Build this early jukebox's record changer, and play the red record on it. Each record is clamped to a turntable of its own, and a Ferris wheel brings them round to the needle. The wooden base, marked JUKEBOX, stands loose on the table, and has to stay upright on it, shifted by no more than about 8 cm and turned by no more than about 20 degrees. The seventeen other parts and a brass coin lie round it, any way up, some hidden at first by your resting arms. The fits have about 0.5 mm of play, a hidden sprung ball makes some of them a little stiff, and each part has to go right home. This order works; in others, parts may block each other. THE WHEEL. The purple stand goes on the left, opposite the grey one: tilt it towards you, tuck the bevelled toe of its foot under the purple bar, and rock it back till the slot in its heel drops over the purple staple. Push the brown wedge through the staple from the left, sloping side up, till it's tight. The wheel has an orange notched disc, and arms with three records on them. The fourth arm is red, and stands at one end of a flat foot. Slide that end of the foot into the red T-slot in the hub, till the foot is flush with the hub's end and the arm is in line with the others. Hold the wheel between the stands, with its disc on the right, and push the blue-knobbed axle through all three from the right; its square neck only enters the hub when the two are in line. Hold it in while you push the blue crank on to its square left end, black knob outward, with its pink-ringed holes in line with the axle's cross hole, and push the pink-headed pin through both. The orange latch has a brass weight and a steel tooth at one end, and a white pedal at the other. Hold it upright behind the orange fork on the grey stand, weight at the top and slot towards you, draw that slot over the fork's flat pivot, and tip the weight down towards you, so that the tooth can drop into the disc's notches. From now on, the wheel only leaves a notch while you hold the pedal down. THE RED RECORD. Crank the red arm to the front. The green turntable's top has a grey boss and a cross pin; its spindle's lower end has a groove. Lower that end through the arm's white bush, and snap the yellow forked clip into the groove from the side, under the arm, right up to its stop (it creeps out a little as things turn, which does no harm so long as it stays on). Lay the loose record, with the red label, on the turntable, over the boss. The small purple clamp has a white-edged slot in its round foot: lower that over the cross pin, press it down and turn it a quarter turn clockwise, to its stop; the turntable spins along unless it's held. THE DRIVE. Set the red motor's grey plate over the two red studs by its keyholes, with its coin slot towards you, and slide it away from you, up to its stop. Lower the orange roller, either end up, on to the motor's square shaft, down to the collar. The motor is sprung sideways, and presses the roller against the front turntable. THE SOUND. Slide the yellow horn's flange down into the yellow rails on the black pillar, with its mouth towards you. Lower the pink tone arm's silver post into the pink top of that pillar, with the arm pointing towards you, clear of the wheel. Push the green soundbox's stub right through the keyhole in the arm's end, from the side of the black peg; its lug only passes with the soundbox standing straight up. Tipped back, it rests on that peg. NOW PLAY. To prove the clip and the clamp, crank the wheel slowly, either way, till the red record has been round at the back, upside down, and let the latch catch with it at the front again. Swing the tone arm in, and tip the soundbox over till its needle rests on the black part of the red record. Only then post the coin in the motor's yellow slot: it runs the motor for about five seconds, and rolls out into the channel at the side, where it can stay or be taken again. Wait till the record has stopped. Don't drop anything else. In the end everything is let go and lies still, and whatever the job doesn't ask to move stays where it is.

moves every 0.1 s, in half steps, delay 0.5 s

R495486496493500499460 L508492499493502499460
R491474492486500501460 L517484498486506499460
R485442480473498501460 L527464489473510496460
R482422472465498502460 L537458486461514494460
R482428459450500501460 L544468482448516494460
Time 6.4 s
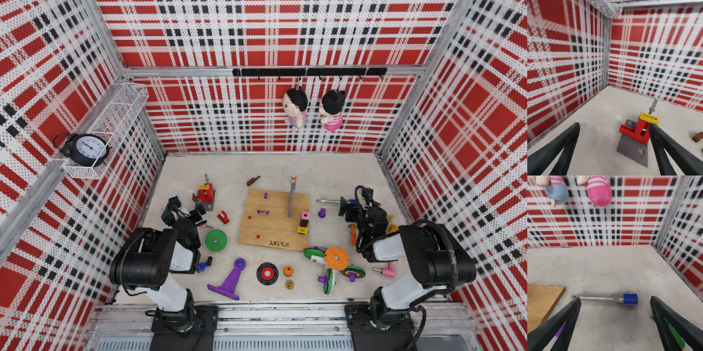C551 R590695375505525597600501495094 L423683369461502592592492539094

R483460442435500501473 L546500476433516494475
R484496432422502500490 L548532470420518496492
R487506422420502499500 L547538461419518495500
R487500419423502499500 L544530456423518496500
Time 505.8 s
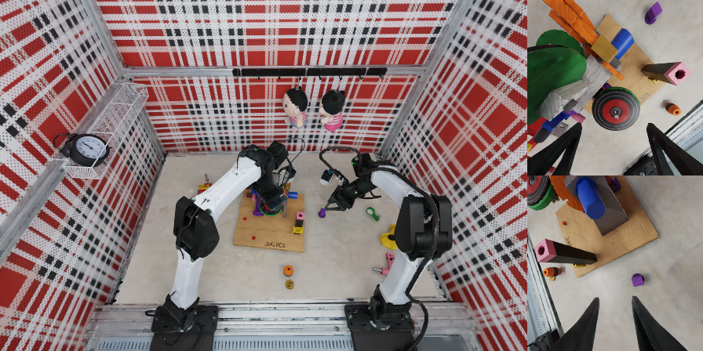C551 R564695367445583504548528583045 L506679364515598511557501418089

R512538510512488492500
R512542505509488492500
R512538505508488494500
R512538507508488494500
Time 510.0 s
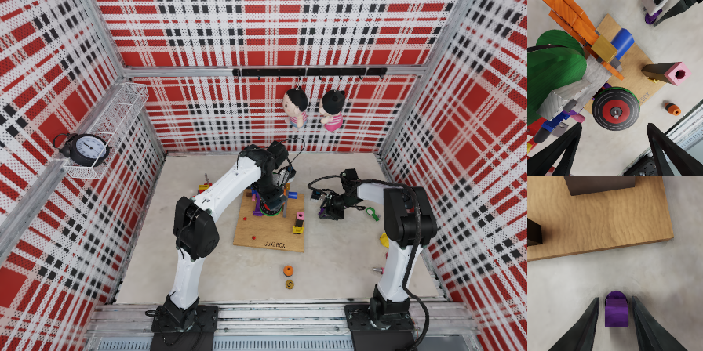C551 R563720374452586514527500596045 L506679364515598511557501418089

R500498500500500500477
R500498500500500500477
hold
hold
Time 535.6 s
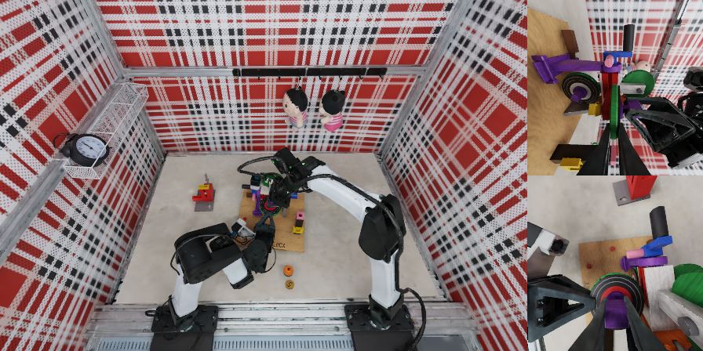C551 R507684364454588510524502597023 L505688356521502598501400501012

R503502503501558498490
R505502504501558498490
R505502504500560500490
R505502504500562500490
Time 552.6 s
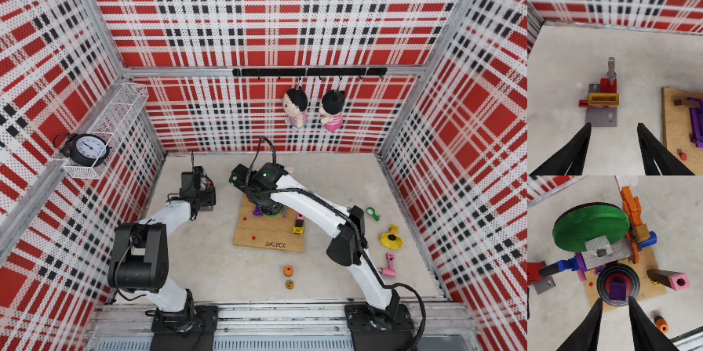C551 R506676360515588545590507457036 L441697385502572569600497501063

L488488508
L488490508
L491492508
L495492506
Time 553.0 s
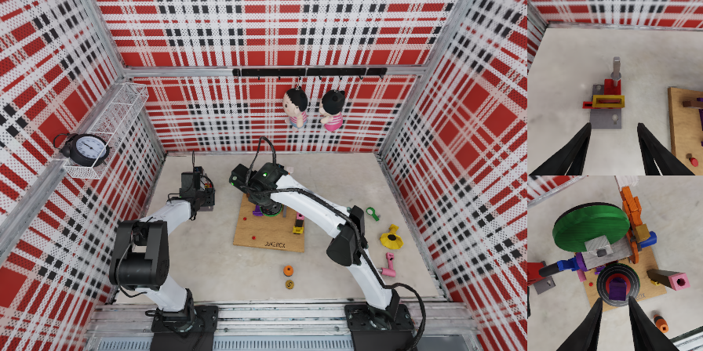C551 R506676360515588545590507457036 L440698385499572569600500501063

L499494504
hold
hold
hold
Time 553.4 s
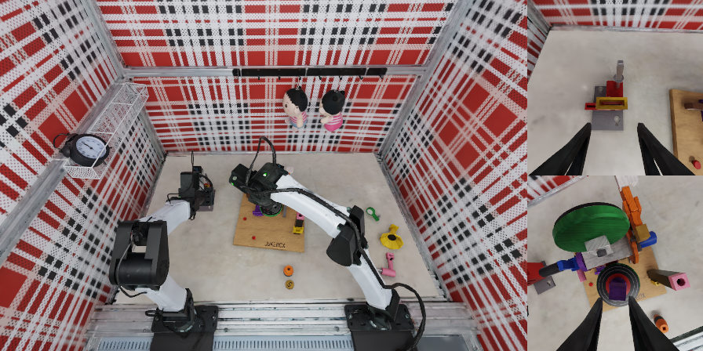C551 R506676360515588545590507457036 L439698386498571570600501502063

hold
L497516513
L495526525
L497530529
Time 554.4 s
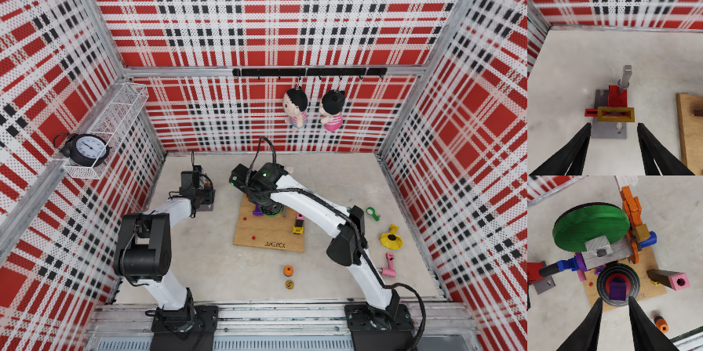C551 R506676360515588545590507457036 L437702390497572570600501503063

L501512514
L501512514
L502510510
L501506506
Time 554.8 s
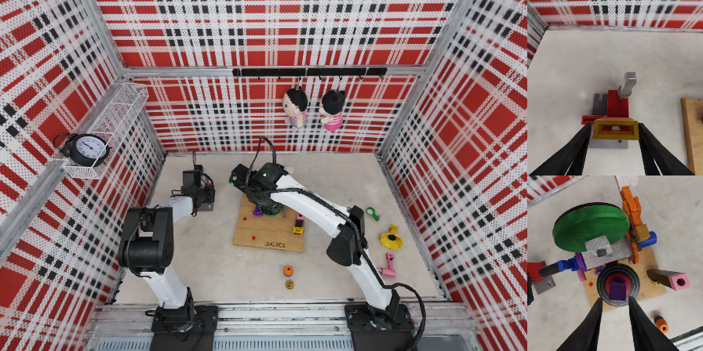C551 R506676360515588545590507457036 L437703393497571571600502503063

hold
hold
hold
hold
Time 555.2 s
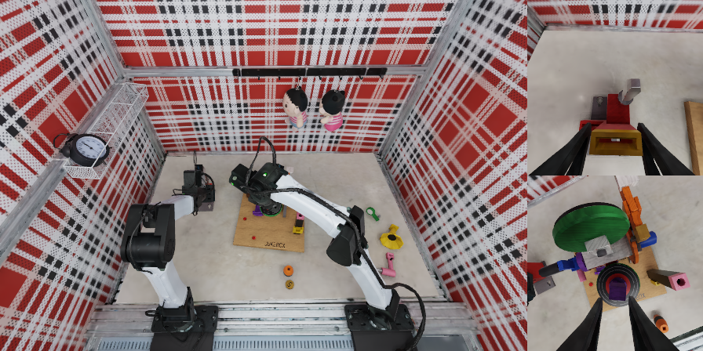C551 R506676360515588545590507457036 L437705395497570571600502503063

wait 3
L503500500500500500460
L503500500500500500460
L503500500500500500460
L501500498500498500460
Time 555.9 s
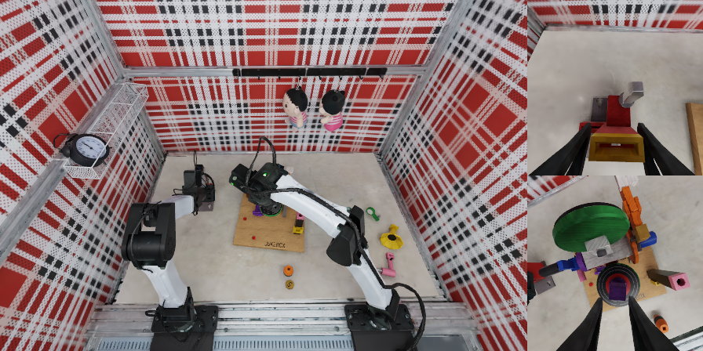C551 R506676360515588545590507457036 L437706395497570571600502503063

L501500498500498500460
L501500498498500499460
hold
hold
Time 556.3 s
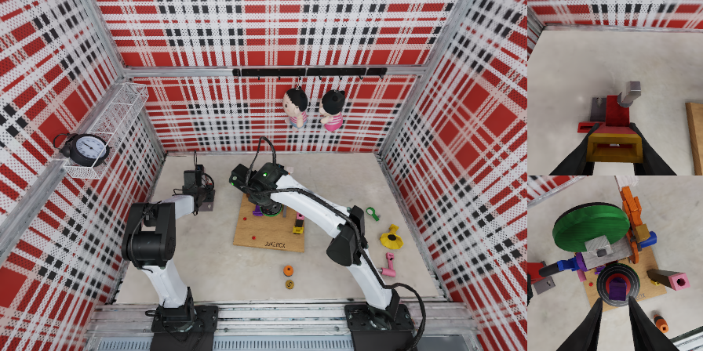C551 R506676360515588545590507457036 L437706395497570571600502502042

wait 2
R503496503 L500474500
R506492505502502501500 L500450500
R511486506 L501426498
R514480509502504504500 L498404499
R518474510503506505500 L499408502511500499490
R521466509504506508500 L500414510517500498490
R522456508505506509500 L499426517521500499490
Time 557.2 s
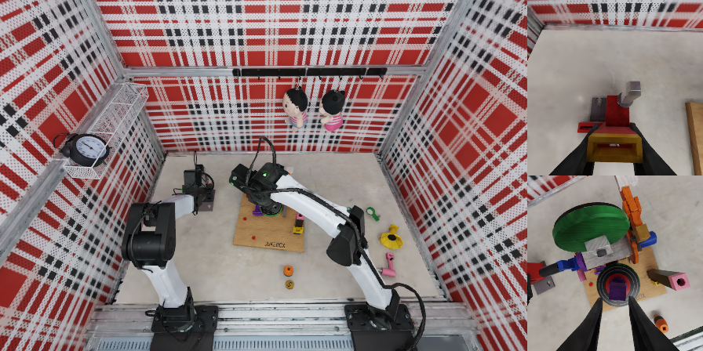C551 R506676360515588545590507457036 L437705395497571570600502502042

R525448508505506512500 L499434520520500498490
R532438511507508514500 L499432523521500499490
R537434512507510514500 L500430526523500501490
R531446510504508511500 L500432526521500499490
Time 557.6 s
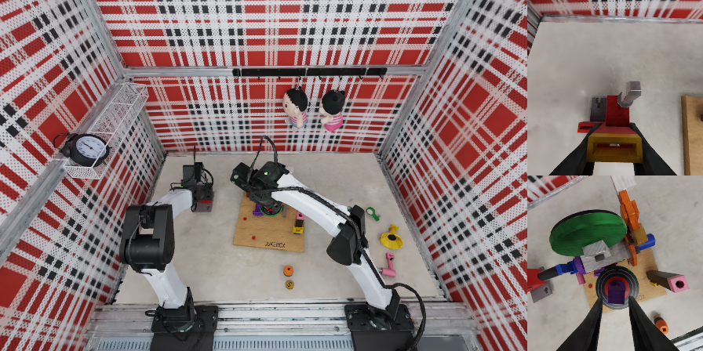C551 R507676362515588545589507456036 L437702393497577564600502502042

R525448508504506511500 L499446523518500500490
R523454503504506511500 L500468516513500500490
R524456502502506510500 L499492507506500499490
R523456503505506509500 L499506502
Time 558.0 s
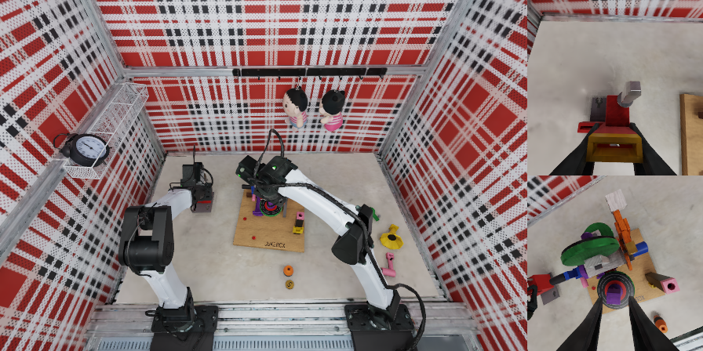C551 R511670364513588547588512453036 L437701392497577564600502502042

R519458502505504509500 L500508500
R518464500504504508500 L500508500
R516466500504504508500 L498508499
R516466503504504508500 L498508499
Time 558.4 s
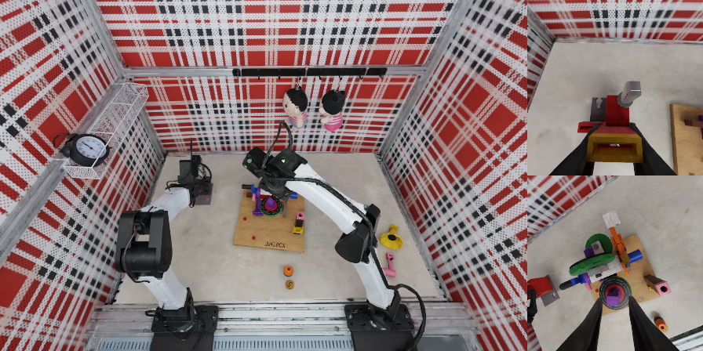C551 R514665366511587548585516451036 L437693395497571571600501502042

R516466503504504508500 L498510499
R513468500502504507500 L500510497
R510474498502502507500 L500510497
R508480496 L500510497
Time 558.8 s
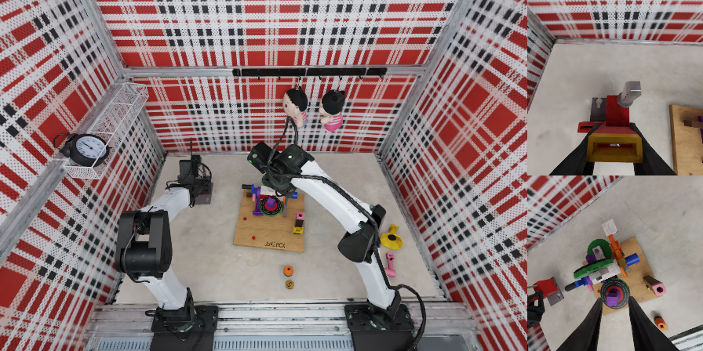C551 R516661366510587549584519449036 L437692395497570571600501502042

R505492497 L501510496
R505494497 L500510497
R507492498 L500510497
R507494498 L500510497
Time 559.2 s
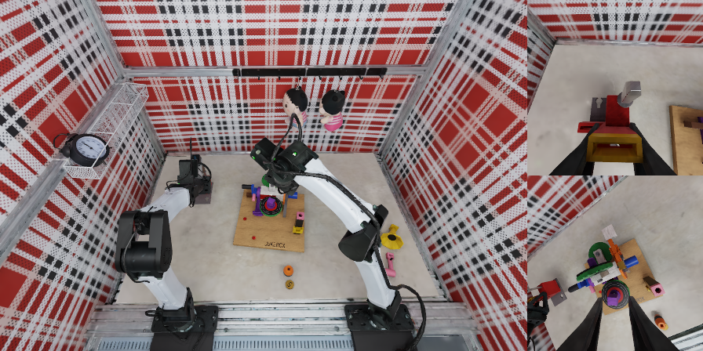C551 R518658367508586550583522448036 L437692396497570571600501502042

R504494498 L500510497
L500510497
L501508498
L500504500
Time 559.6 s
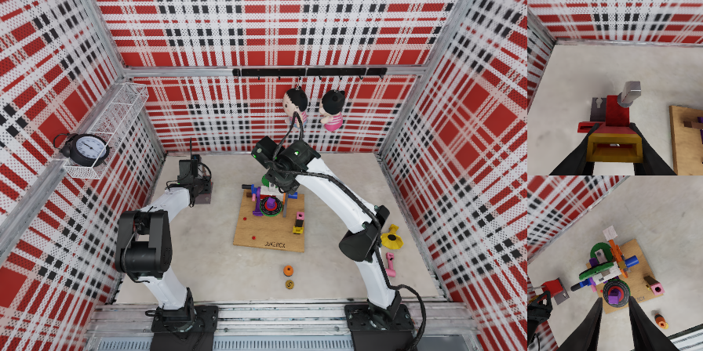C551 R518657367508586550583522448036 L437692396497570571600501502042

hold
hold
hold
hold
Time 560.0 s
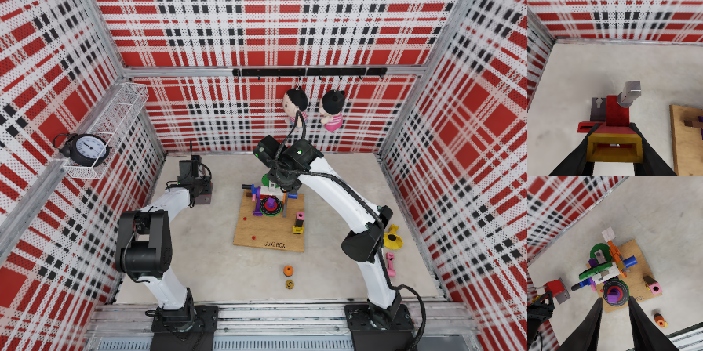C551 R519656367507586550582523448036 L437693395497570571600501502042

hold
L511492480497502497490
L522482461494504492490
L534474437489506488490
L545462418487506487490
L547454412487506487490
L563464414492506491490
L574482416492506494490
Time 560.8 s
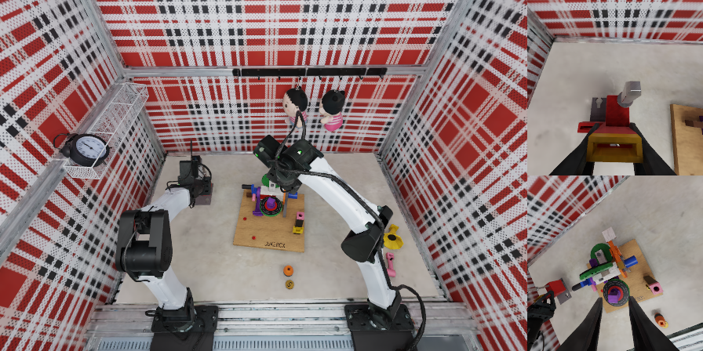C551 R518656367507586550582523448036 L437694395498571570600501502042

L573498418493504496490
L571504424494502501490
L564502428500498503490
L562496434503494505490
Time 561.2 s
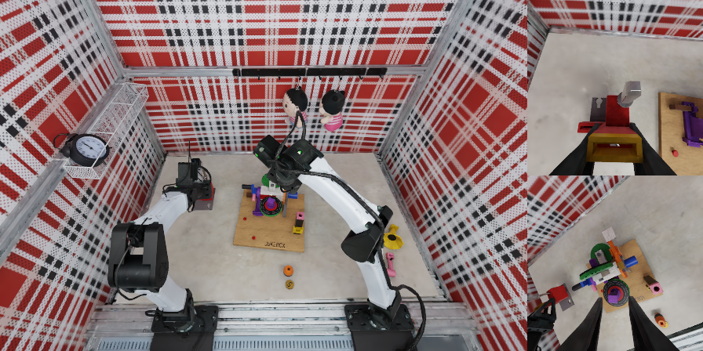C551 R518656367507586550582523448036 L441689386502574568600496501042

L537492455505492504490
L535488461507492504490
L540492458508492506490
L549494450509492508490
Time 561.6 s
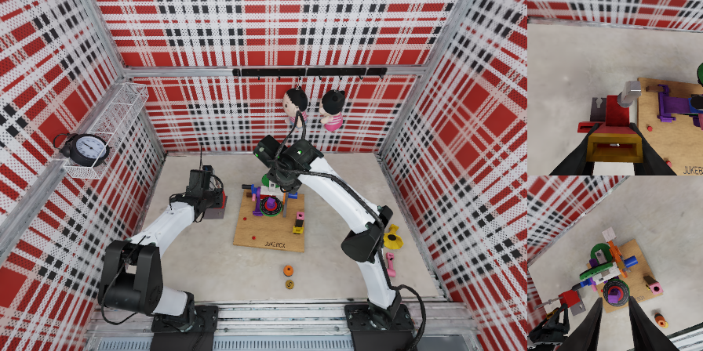C551 R518656367507586550582523448036 L455689375509575566600493495042

L566494451509498505490
L563494458509496505490
L555494468511494506490
L531494481509492508490
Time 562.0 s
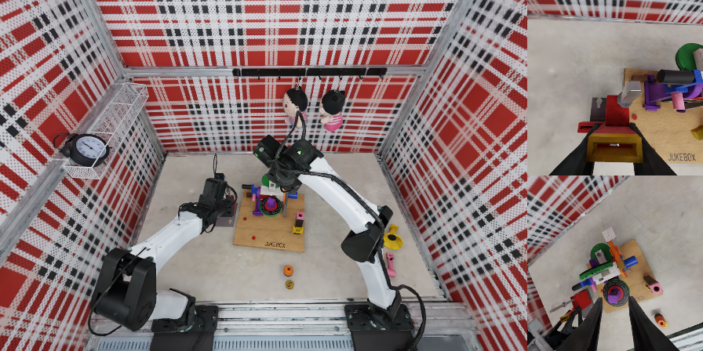C551 R518656367507586550582523448036 L465689368509574566600494493042

L523504488506492508490
L519508492506492508490
L522508492506494508490
L525504492506496508490
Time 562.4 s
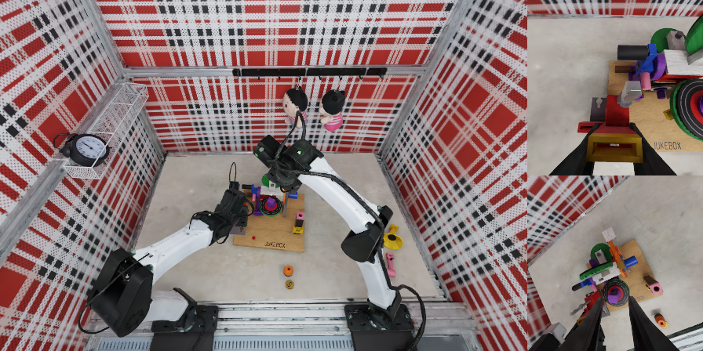C551 R518656367507586550582523448036 L478690360511573568599496488042

L518500494508496506490
L506502499508494506490
L497502503508494506490
L495508503505494507490
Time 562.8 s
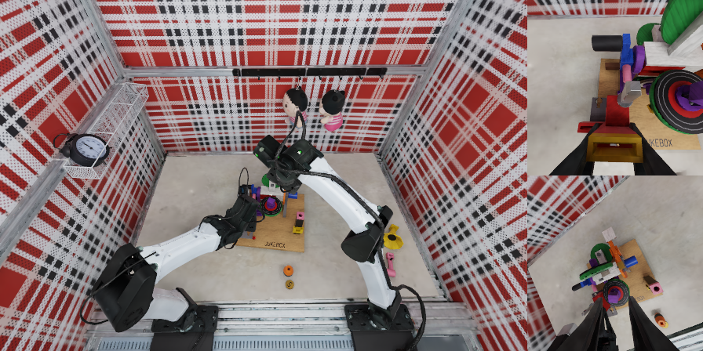C551 R518656367507586550582523448036 L485692357510572569599497488042

L492516501504494508490
L490520497504494508490
L491522495504494508490
L491514495504494508490
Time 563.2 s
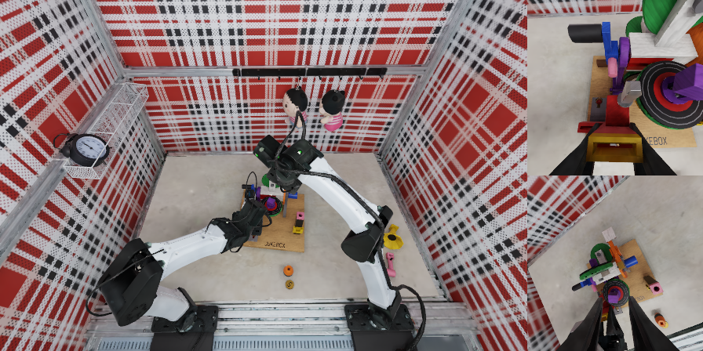C551 R518656367507586550582523448036 L489693355512571569599498486042

L491506498504496508490
L488500498504496508490
L488500498504496508490
L487500497504496508490
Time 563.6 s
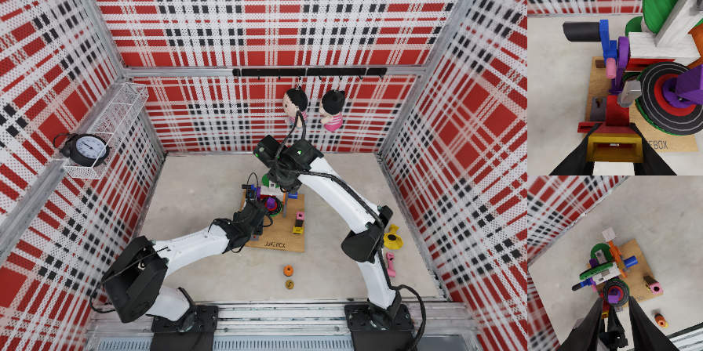C551 R518656367507586550582523448036 L490695356511571570599497486042

L487500497504496508490
L487502497504496508490
L490500497502496507490
L494500498
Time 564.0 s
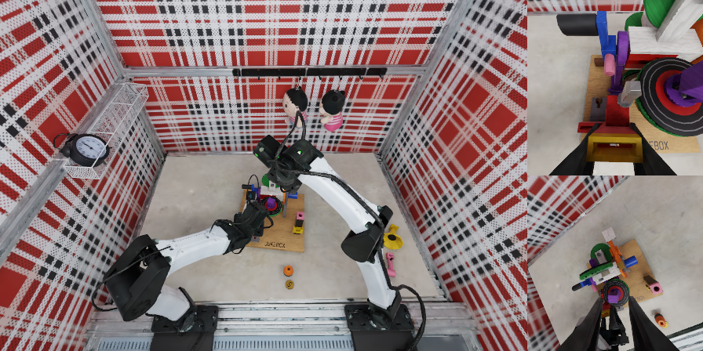C551 R518656367507586550582523448036 L490696356512571570599497487042

L496500499
hold
hold
hold
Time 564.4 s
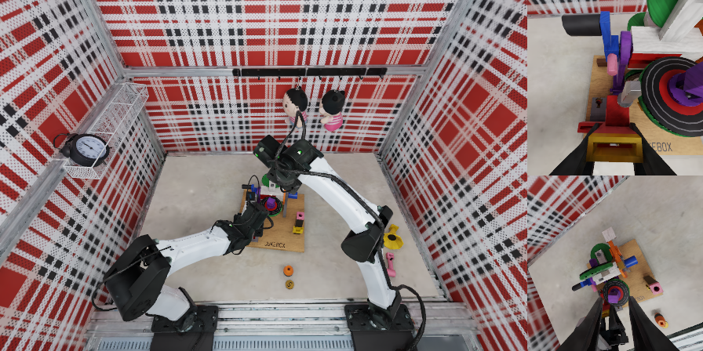C551 R518656367507586550582523448036 L489697356509570571599500488042

hold
hold
hold
hold
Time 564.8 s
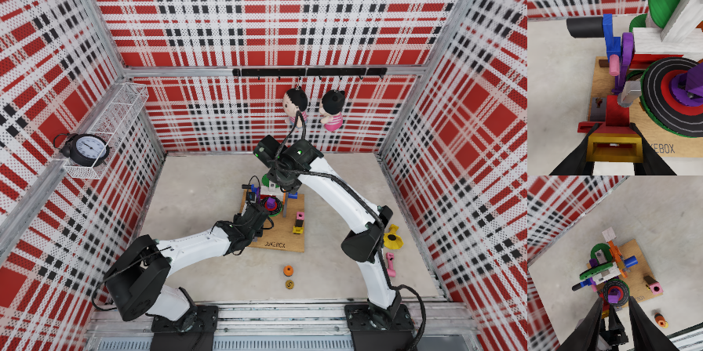C551 R518656367507586550582523448036 L489696356507569572599501489042

hold
L503502500
L503504500
L503508500
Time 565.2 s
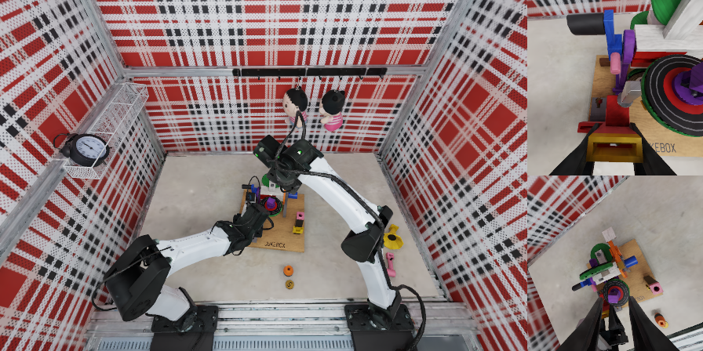C551 R518656367507586550582523448036 L488697355507570571599502489042

L503512500498502499490
L503516500
L503518500
L503518500
L503514500
L504510501
L504508501
L504508501
L503508500
L503506500
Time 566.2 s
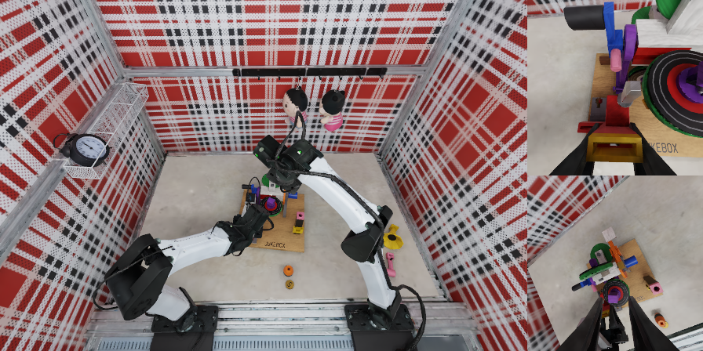C551 R518656367507586550582523448036 L488698355506571571599502489042

L503504500
hold
hold
L500502500
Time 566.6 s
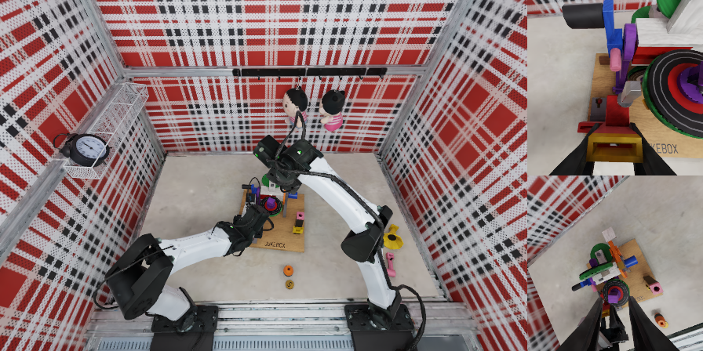C551 R518656367507586550582523448036 L488698355507570571599502489042

L498504499
L498508499
L498508499
L500508500
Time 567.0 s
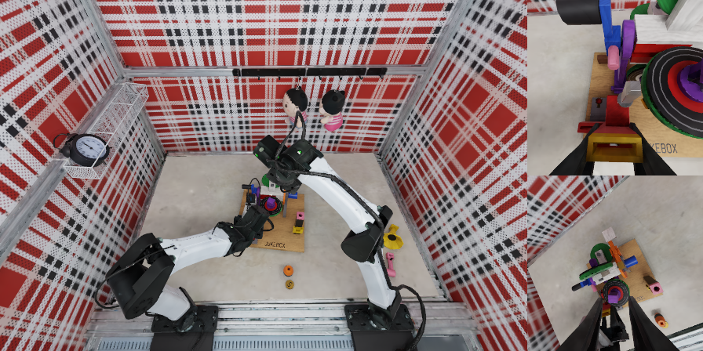C551 R518656367507586550582523448036 L489699355508570571599501488042

L500508500
L500510500
L500508500
L501508498
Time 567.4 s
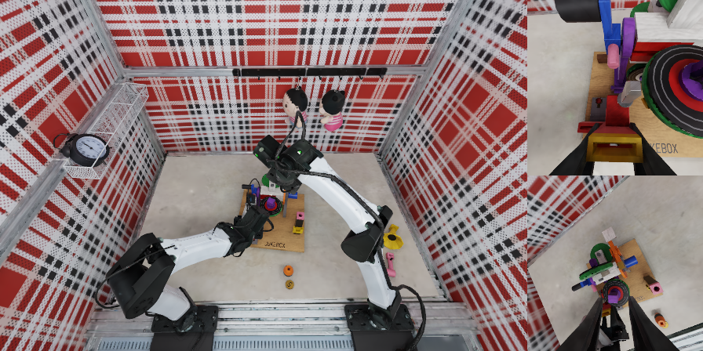C551 R518656367507586550582523448036 L489700355508571570599501488042

L501506498
L501506498
L501506498
L501506498
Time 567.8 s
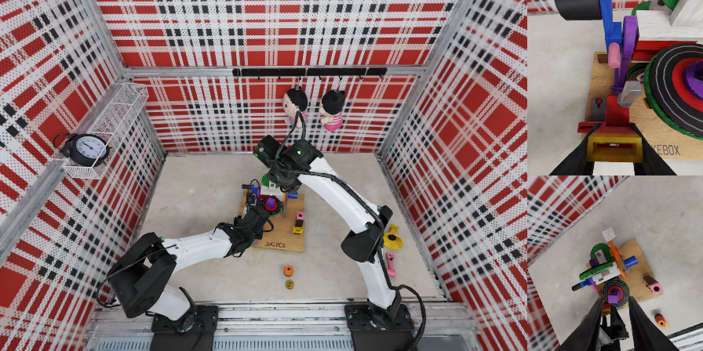C551 R518656367507586550582523448036 L489700355508570571599501488042

L501506498
hold
L501496498
L501496498
L501496498
L501496498
L504496498
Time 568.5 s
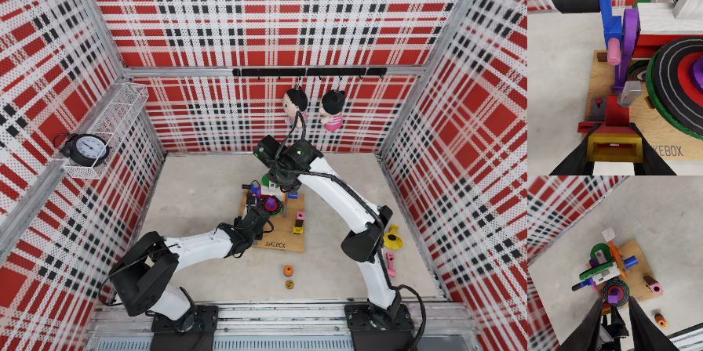C551 R518656367507586550582523448036 L489702355507570571599501488042

L501496498
hold
L500500500
L501504498
L500506500
L500510500
L499508502
L499506502
L497506503
L499506502
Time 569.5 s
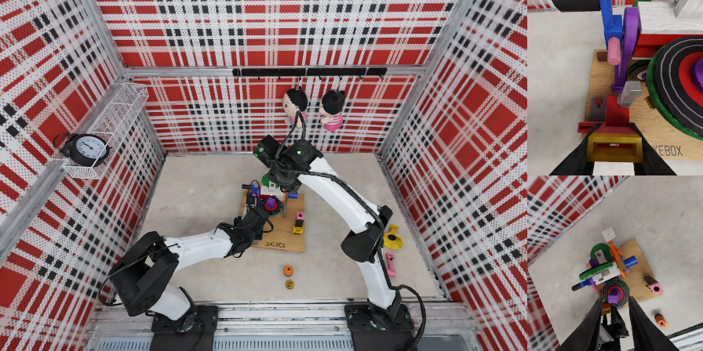C551 R518656367507586550582523448036 L489702355508571570599501488042

L499506502
L499506502
L497506503
L496506502
L497506500
L497506500
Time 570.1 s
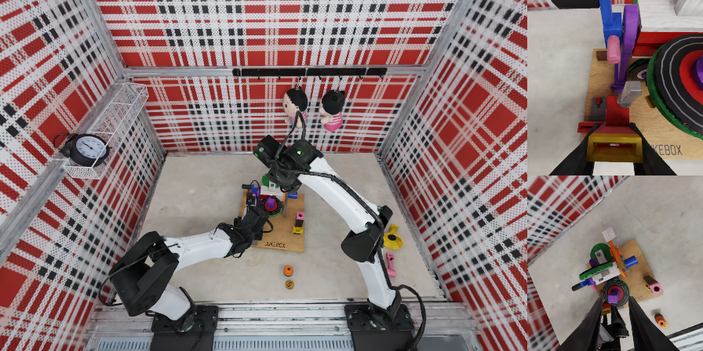C551 R518656367507586550582523448036 L489702355508571570599500488042

L497506500
L497506500
L497506500
L496506499
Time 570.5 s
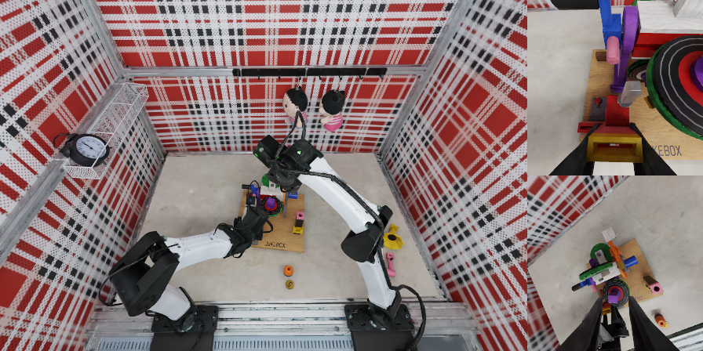C551 R518656367507586550582523448036 L489702355509570570599500488042

L496506499
L497506497
L498502499
L501500498500500500490
L501500498498500499514
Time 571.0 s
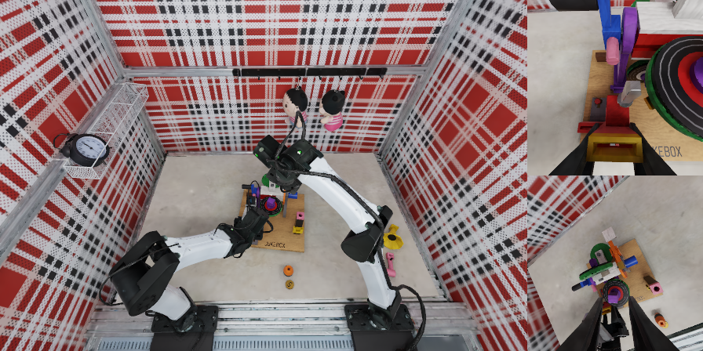C551 R518656367507586550582523448036 L489702356509570571599500488042

L500500500498500499512
L498500499498500499511
L497502495
L495506491
L493506489
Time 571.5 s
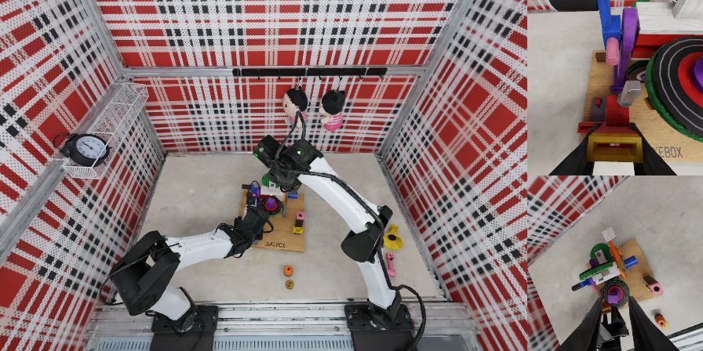C551 R518656367507586550582523448036 L489702356509570571599500488042

L495506491
L494504492
L497502495
hold
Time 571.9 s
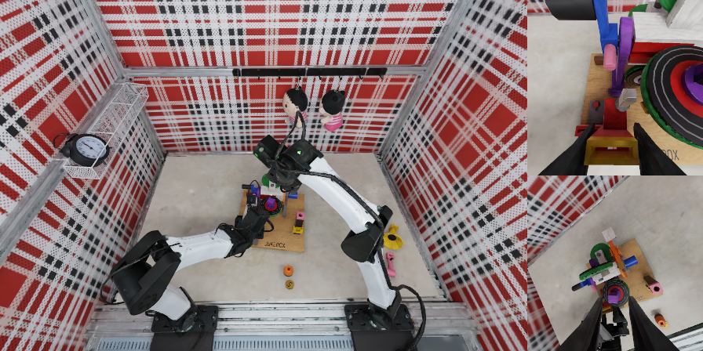C551 R518656367507586550582523448036 L490701357510568572599499488054

L501496498
L503494500
L502494501
L502494501
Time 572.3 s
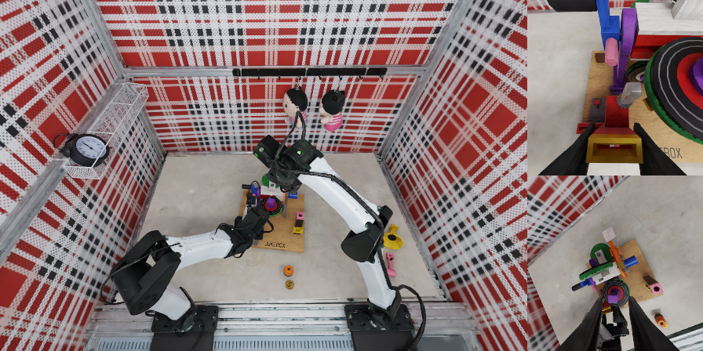C551 R518656367507586550582523448036 L489702356509570571599500487054

L500494503
L502496501
hold
hold
